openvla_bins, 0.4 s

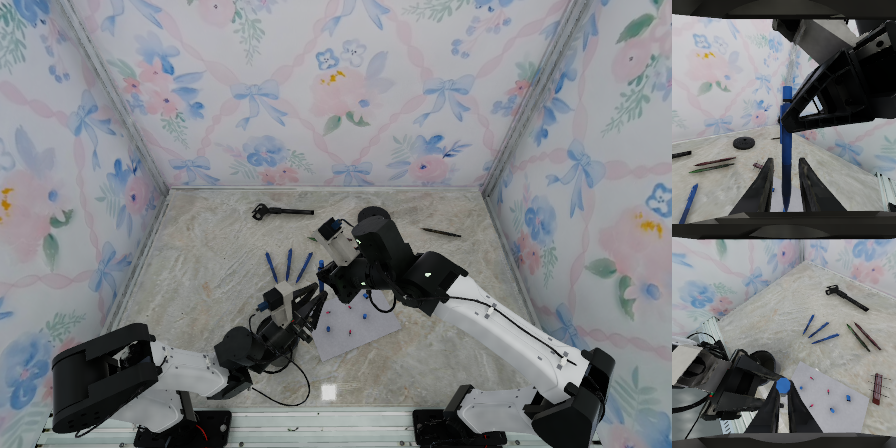R -25 103 692, -71 12 69, 57 -47 67, 9. L -38 144 719, 68 -68 26, 67 44 -60, 27. Camera 888, 1 -63 -78

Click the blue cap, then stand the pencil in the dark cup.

127 128 128 128 128 128 0 110 119 103 111 119 147 0
